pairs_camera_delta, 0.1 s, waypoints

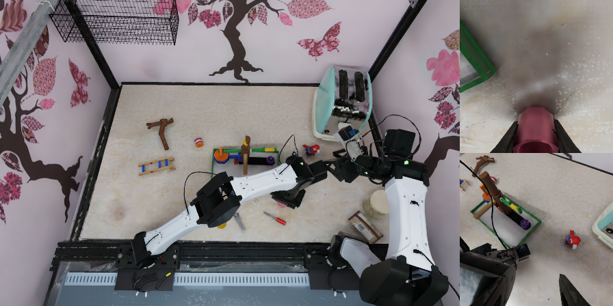R 308 20 795, -52 -14 84, 77 -49 40, 56. L 191 171 934, 0 49 87, 88 41 -23, 35. Camera 918, 0 -49 -87

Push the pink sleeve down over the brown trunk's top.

R: position x=-1 y=+1 z=+0 rotation rx=+0.1 ry=-0.6 rz=-0.3 grip=+1 | L: position x=-4 y=-25 z=-31 rotation rx=+0.2 ry=+0.0 rz=+0.0 grip=-35
